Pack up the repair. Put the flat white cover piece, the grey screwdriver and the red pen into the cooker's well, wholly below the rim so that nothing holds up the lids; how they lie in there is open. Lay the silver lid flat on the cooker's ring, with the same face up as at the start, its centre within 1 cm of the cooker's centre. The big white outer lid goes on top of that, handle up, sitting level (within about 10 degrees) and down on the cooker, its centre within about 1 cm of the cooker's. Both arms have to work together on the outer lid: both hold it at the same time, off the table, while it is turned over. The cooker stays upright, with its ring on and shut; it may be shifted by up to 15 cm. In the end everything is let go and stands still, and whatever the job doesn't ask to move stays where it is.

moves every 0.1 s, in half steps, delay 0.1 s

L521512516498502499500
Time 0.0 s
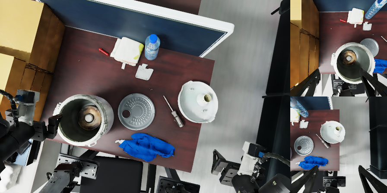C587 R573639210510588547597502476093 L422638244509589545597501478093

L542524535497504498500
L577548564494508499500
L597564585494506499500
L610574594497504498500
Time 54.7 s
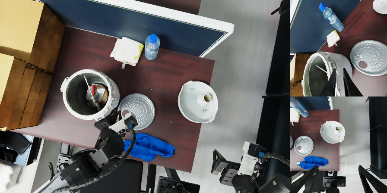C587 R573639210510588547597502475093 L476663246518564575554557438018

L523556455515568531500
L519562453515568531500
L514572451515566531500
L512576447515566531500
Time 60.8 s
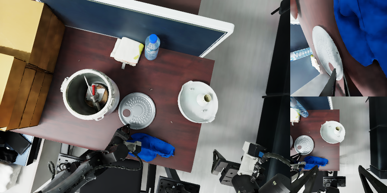C587 R573639210510588547597502475093 L484709225537570560462571441018

hold
hold
hold
hold
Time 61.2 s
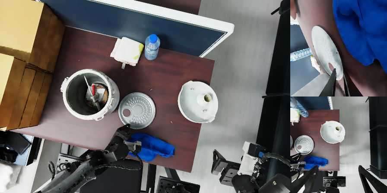C587 R573639210510588547597502475093 L483709226537571560460570441018

hold
hold
hold
L500498500498500499482
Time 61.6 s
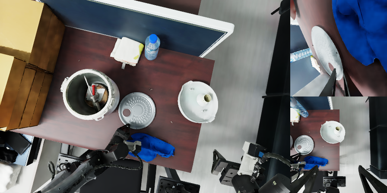C587 R573639210510588547597502475093 L483709226537572559460570441018

L500500500498500499482
L504496500501500498495
L503498499501500498494
L503498499501500498494
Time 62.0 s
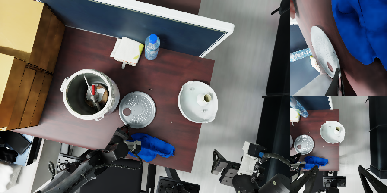C587 R573639210510588547597502475093 L483709226536572559460569440006

L514476499516500488494
L523452499531500478494
L529410498534502476494
L531370502533502475495
L532332504525502480495
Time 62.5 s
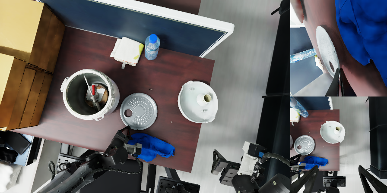C587 R573639210510588547597502475093 L485704224542565564462576447005

L528322500519502487496
L514328492513502498497
L495346484510500506497
L464366496508498511497
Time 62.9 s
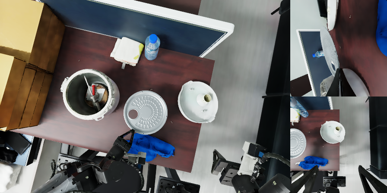C587 R573639210510588547597502475093 L492673224552551568472586457004

L441372511508494511497
L402400535504490509497
L378422553503486506497
L357464555502486505497
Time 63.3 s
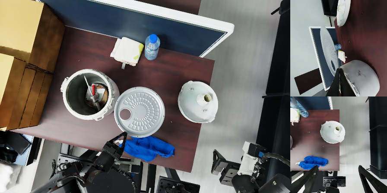C587 R573639210510588547597502475093 L483652227548550572473587458004

L357486546501492503497
L364504534503496499497
L369520525504498500497
L398528518503502502497
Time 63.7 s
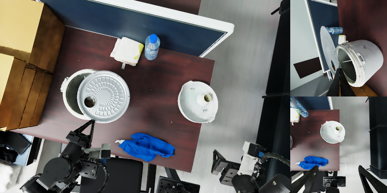C587 R573639210510588547597502475093 L454648238534549580481587455003

L421520518504506500497
L457508515505512498497
L473500515506512497497
L498494508508514498497
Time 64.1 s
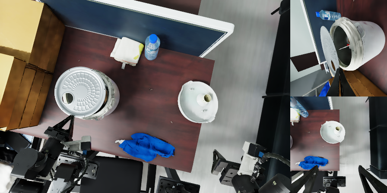C587 R573639210510588547597502475093 L436652241527550582483587453003

L510494506508514498497
L514492503507512499497
L511492504507508499497
L508490507507504499497
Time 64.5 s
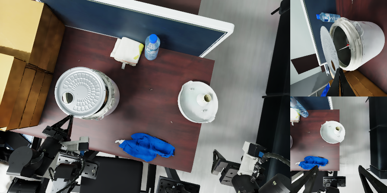C587 R573639210510588547597502475093 L436652241531550581481587454003

L505490507508504498497
L505492507508502498497
L504494505505502498497
L501494503
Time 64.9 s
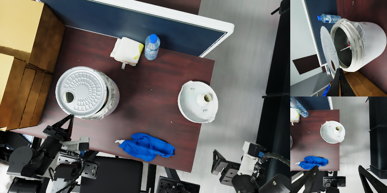C587 R573639210510588547597502475093 L437652242533548581481588456003

L501494503
L500496500
hold
hold
